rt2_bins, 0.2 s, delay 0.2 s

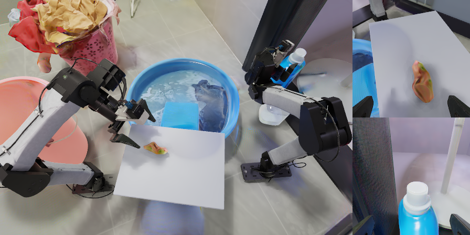R 375 -443 266, 49 -87 -1, -87 -49 2, 92. L 78 108 316, -41 -69 -59, -87 50 2, 92. Camera -161 19 840, 47 -1 -88, -7 -100 -2

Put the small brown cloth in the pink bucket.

0 136 108 123 128 128 124 44 118 120 116 127 127 127 37
